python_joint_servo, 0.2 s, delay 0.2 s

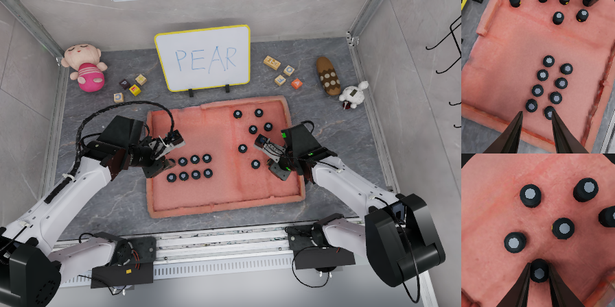R joints 18 78 33 -23 -13 -31, 242 -180 25, 27 33 -91, 78 -62 0, 28. L joints -21 80 51 -41 20 41, 257 143 94, 17 -45 -88, -92 -40 2, 45. Camera 26 -27 827, 30 -2 -95, -8 -100 0
right.servo_j([0.317, 1.367, 0.575, -0.396, -0.234, -0.537])
right.gripper.move(0.028)
left.servo_j([-0.369, 1.389, 0.883, -0.711, 0.350, 0.722])
left.gripper.move(0.045)

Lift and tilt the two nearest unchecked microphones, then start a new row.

right.servo_j([0.248, 1.242, 0.654, -0.541, -0.280, -0.561])
right.gripper.move(0.017)
left.servo_j([-0.775, 1.609, 1.124, -0.634, 0.152, 0.323])
left.gripper.move(0.048)
